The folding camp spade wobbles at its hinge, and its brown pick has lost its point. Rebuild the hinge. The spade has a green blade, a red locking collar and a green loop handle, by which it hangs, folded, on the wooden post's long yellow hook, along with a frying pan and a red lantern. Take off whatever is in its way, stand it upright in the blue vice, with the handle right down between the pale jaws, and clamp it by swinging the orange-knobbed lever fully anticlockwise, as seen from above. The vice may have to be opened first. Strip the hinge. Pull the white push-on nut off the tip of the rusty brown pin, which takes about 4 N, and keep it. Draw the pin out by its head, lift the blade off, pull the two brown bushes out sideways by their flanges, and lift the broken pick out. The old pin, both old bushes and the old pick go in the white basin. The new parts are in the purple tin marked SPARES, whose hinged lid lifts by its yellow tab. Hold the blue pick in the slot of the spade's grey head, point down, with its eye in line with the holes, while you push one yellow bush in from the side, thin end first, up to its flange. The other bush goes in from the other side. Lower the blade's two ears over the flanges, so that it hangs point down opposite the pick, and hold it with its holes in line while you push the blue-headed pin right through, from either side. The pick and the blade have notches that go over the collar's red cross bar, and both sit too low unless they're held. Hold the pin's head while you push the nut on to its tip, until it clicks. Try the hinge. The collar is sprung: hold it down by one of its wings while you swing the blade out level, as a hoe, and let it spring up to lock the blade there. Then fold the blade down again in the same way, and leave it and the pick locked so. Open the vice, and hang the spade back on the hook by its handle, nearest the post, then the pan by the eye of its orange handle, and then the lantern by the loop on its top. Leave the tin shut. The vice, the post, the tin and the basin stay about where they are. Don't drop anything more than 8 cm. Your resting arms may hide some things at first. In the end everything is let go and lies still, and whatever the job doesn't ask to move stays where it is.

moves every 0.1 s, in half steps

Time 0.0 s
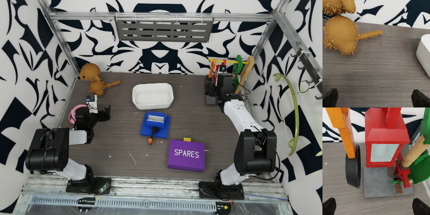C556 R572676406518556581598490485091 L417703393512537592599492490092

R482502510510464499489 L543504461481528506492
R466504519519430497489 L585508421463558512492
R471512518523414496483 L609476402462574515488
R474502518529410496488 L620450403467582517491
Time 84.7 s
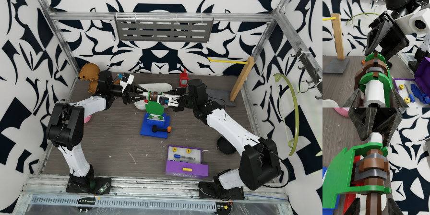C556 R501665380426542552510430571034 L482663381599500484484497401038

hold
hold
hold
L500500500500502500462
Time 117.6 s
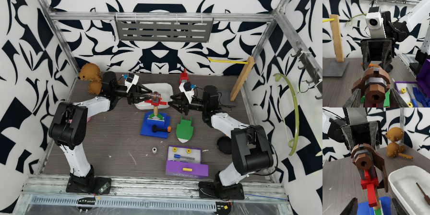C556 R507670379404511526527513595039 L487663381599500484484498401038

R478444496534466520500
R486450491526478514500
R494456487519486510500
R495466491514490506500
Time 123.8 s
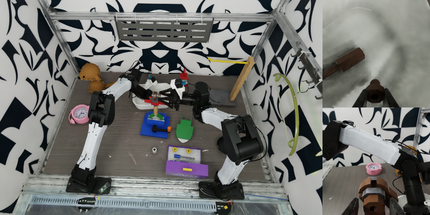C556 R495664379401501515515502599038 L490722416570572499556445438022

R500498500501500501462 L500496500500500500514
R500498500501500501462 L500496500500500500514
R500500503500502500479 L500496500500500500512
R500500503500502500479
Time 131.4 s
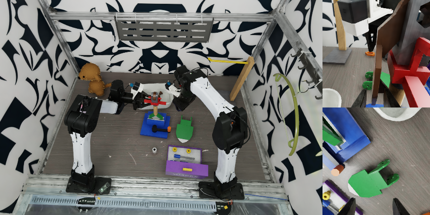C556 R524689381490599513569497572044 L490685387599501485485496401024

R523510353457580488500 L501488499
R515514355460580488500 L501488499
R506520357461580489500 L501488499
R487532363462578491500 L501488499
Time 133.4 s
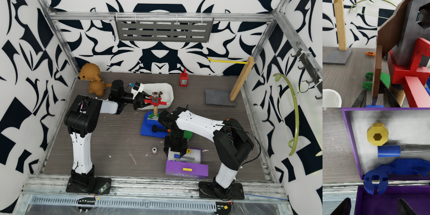C556 R514710324495594465599501487055 L491684387599501485485496401024

L499494501
L499494501
L499494501
L499494501
L499494501
L499494501
L499494501
L499494501
L499494501
L500494500
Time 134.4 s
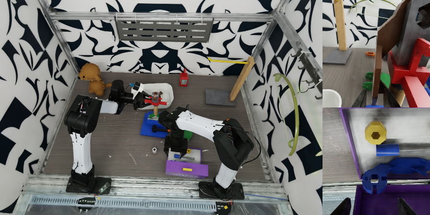C556 R514710323495594465599501487055 L491684387599501485485496401024

R492530494503500503500 L500494500501500499477
R484560488507500505500 L500494500501500499477
R490568482504500502500 L500496503501498499492
R494558481501500499500 L500540497487500504500
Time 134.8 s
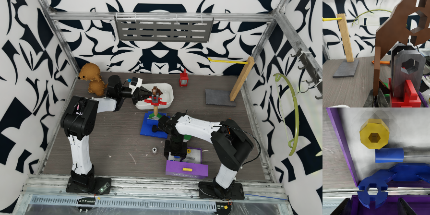C556 R514716321495594466599501489055 L491672389599498487488511401005

R495538491 L500582492473504508500
R499530493499502499500 L500592492468504510500
R500524492 L502582493467506511496
R500520494 L502564493471506510496
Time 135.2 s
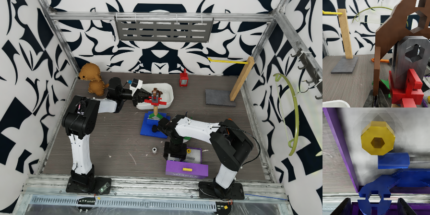C556 R513718320494594467599502488055 L491676389599498488488506401005

R502520493 L500526492481506506496
R503518492 L501496499494502503496
R503518492496500496500 L501494499
R505516493 L501494499
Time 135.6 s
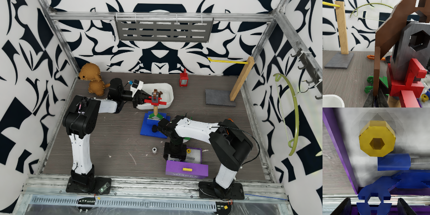C556 R514720320495594467599501488055 L491680388599500486486498401005

R503512497 L501492499
R501506499 L501490499
L501490499
L501490499
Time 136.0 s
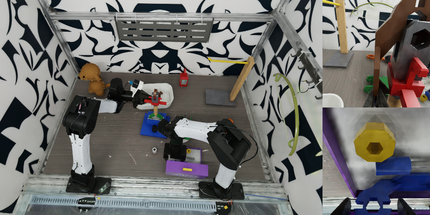C556 R514721319496594466599500488055 L491680388599500486486496401005

L501488499
L501488499
L501488499
L501488499
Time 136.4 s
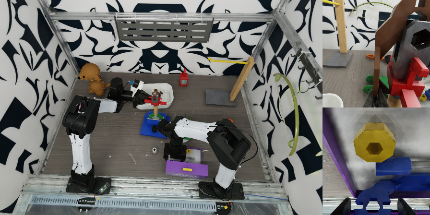C556 R514721319496594466599500488055 L491680388599500486486496401005

L501488499
L501490499
L501490499
L500494497
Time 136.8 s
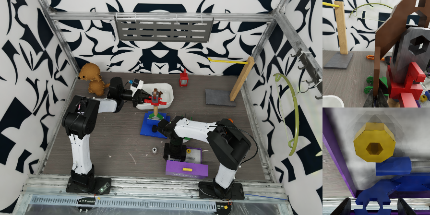C556 R514721319496594466599500488055 L491679388599500485485498401005

hold
hold
hold
L501502516496500501496
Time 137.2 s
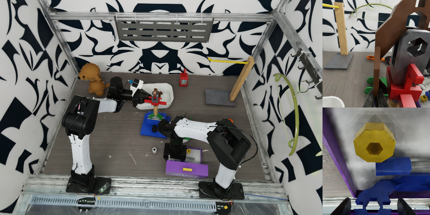C556 R514721319496594466599500488055 L491678388599500485485499401005

L501504534494500503496
L504508555491500502496
L506522575490498504496
L502548574485492511496
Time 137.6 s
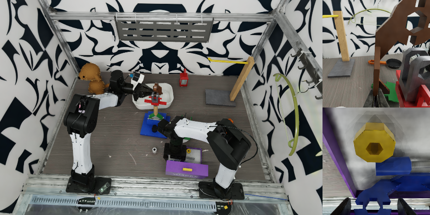C556 R514721319496594466599500488055 L492672393598500481481504402005

L495572566478488517496
L489578548479484522496
L482578537482482525496
L476584533481480530496
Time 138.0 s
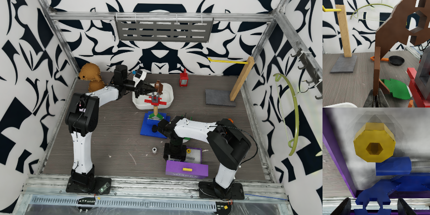C556 R514721319496594466599500488055 L493673397598503481481502402005

L470580530484480536496
L463578531488478546496
L457588527487478555496
L446608530486474569496
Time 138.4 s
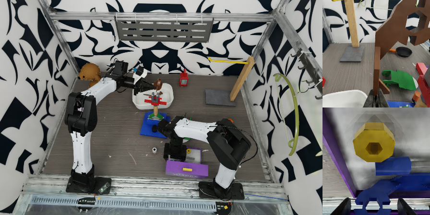C556 R514721319496594466599500488055 L491673401598519490489503401005

L436624531484472581496
L429630534484470590496
L426626534485468594496
L420622531486468596496
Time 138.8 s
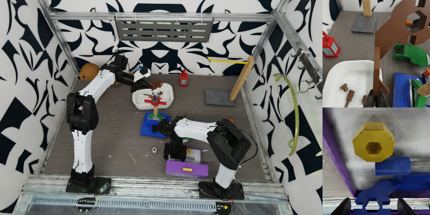C556 R514721319496594466599500488055 L486679406588547502500505400005

L418620528488468594496
L416618527486468596496
L415616525486468596496
L414612527488468594496
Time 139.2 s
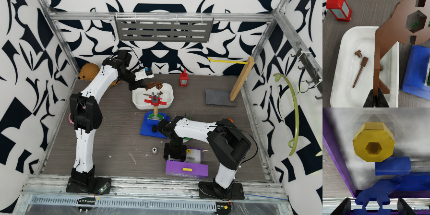C556 R514721319496594466599500488055 L478686412559579517512512402005

L411610526489466596496
L419612530493468585496
L430612530495472575496
L445620528494476556496
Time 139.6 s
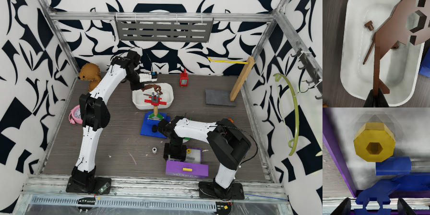C556 R514721319496594466599500488055 L473694417528593525517521404005

L457622530496482541496
L460642509491486529496
L461664492483490523496
L465634488485492519496
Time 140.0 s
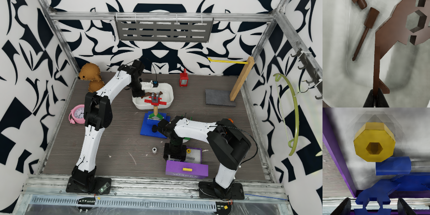C556 R514721319496594466599500488055 L470712416517596520518517403005

L473574503495494512496
L479540513501494510496
L476538506497494511496
L472540499494494514496
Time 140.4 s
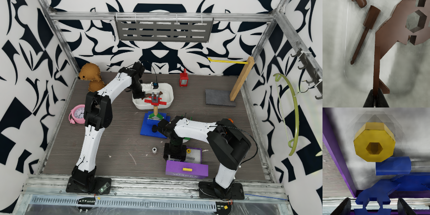C556 R514721319496594466599500488055 L471713418518596523518520404005

L471542494491494514496
L473540494492494512496
L479540492491496511496
L485534489491498508496
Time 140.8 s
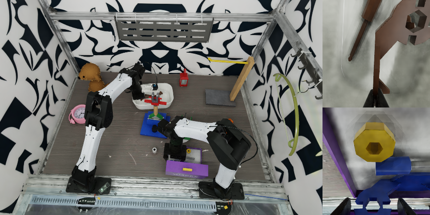C556 R514721319496594466599500488055 L469716418514596523519520404005

L490520492493498504496
L495506494
L497496500
L499494501
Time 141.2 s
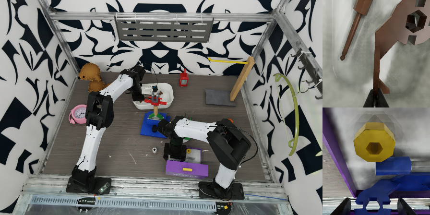C556 R514721319496594466599500488055 L468719417511597520519517403005

L500494503
L501494504
L501494504
L501494504
L503494503
L503494503
L504496502
L504496502
L504496502
L503496500
hold
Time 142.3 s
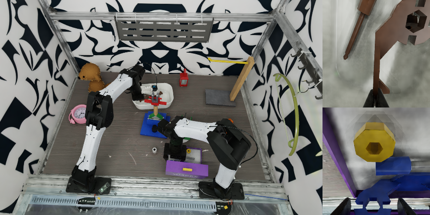C556 R514721319496594466599500488055 L468718417512597520520518404005

hold
hold
R500500500500500500460 L501500499500500500514
R500500500500500500460 L501500499500500500514
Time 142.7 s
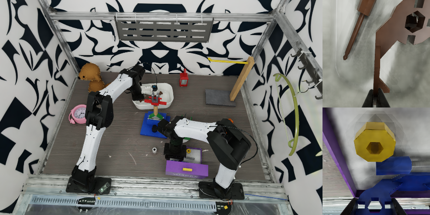C556 R514721319496594466599500488039 L468718417512597520520518404012

R500500500500500500461 L499500499500500500511
R500500500500500500461 L499500499
R500500500500500500461
hold
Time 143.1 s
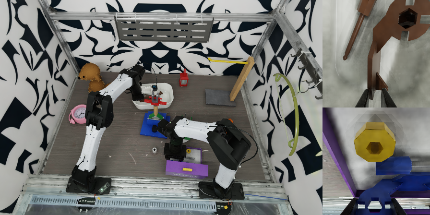C556 R514721319496594466599500488039 L468718417512597520520517404018

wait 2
L495462488496500501500
L493422480493500501500
R507470502497500497490 L505388485504498486500
R515440502496502493490 L516378491513498470500
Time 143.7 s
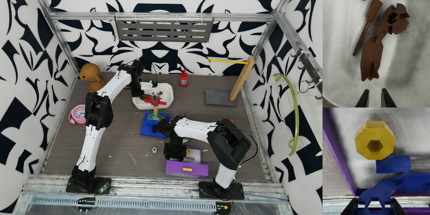C556 R514720319496594465599500488039 L469710417514597521520518404018

R500416518504506504490 L519394467517496453500
R489404529513512518490 L522398459522494437500
R478394547528520537490 L523404445524492428507
R467384559538528552490 L530402446530490419507
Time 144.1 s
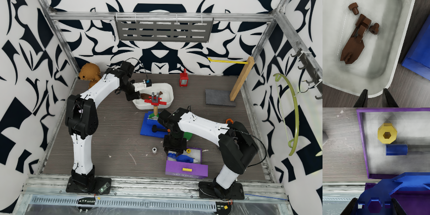C556 R511706325486596474598510484039 L468698404537590524529513405023

R460382566544532560490 L533406444530490417507
R452382573546532563490 L533406444530490417500
R449382575548532565490 L535400447531490415500
R448382577547532568490 L535396447531490415500
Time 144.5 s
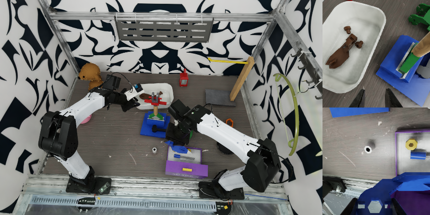C556 R507689334458591500588541475039 L469691388564569535542507409027

R449376581549534569490 L541394444533490417506
R450372582553534571490 L543390443533490417506
R449362584554532572490 L543392446534490421505
R450354585558532574490 L542390448534490424500
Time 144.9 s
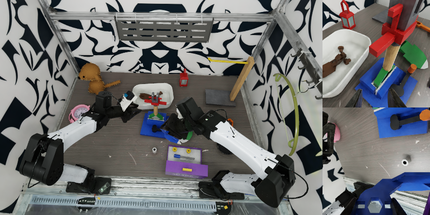C556 R501675343436573525568568474039 L473684376580540545550498413034

R454342587563534576490 L541388450534488424500
R459334588564536577490 L534388451534486424500
R463350576560532570490 L527386452534484424505
R466366563553526562490 L519382453534480424505
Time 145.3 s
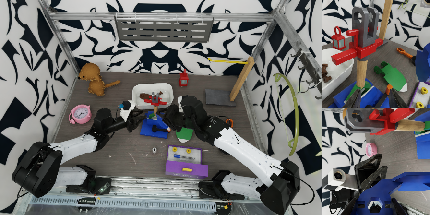C556 R496662353427547549544588482039 L480678364586511549550488414038

R477392543543518548490 L525412448528484435505
R487408528532512536490 L530444441517490447500
R495422518527508527490 L516462467512490462500
R498434513523506522490 L499458493511488474500
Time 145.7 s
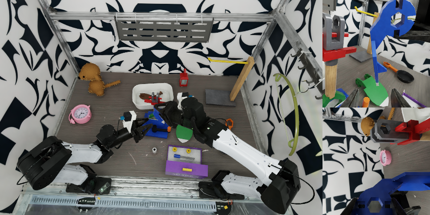C556 R494657357425536556535593487039 L486676354587494549547482414041

R498442510520504519490 L487448512514486479500
R498446507519502518490 L488458511512488484500
R498450504518502517490 L491470508509490489500
R498454504515500514490 L493474507508492490500
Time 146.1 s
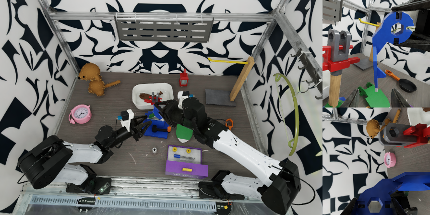C556 R494654357425530559531595491039 L485672355584487552550482415041

R497462503512500511490 L494484505506494495500
R497476503507500507490 L497490503504496496500
R497486503504500504490 L499496501
R499492501
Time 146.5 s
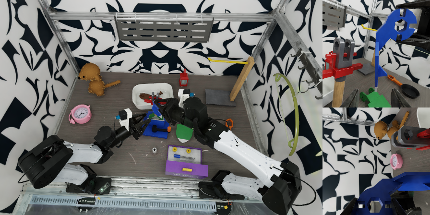C556 R493650358424525560527596494039 L484670356582483554552483416041

L503504497
L503506497
L501506499
L500504500
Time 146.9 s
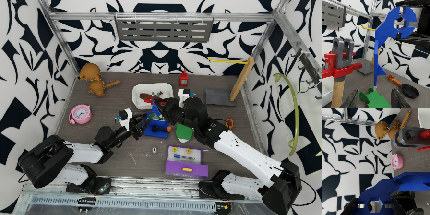C556 R493650358424524560527596495039 L484670356582483554551483416041

L500504500
hold
L523490517502502493500
L545478532506504486500
L555476537505504488500
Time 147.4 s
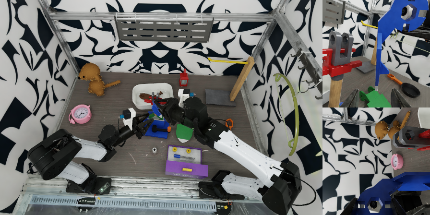C556 R493650358424524560527596495039 L489673358583484553550482416041

L545468529506502489500
L525462515508500490500
L515470511505500493500
L510480508
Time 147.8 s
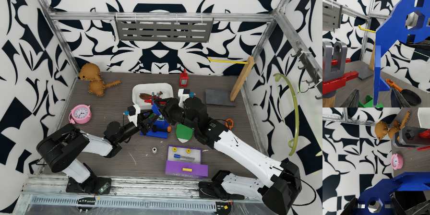C556 R493650358424525560527596495039 L493670361583481552549482415041

L508486506
L505488506
L505490506
L505490506
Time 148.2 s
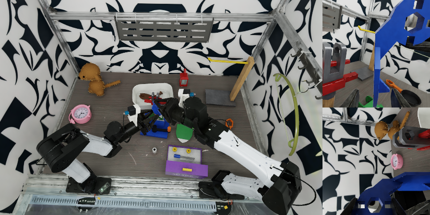C556 R493650358424525560527596495039 L493670361583480552549482415041

L505488506
L504492504
L503496503
hold
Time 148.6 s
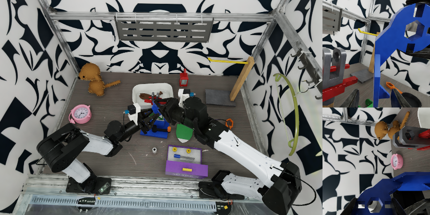C556 R493650358424525560527596495039 L493668361583479552549482415041

hold
hold
L500502500500500500460
L500502500500500500460
L500502500500500500482
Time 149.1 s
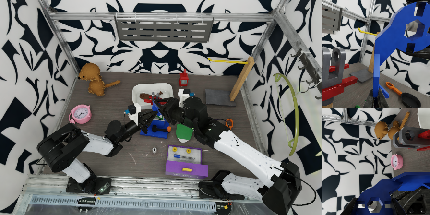C556 R493650358424525560527596495039 L494668362583479552549481415005

hold
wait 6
R500500500500500500517
R500500500500500500517
R500500500500500500516
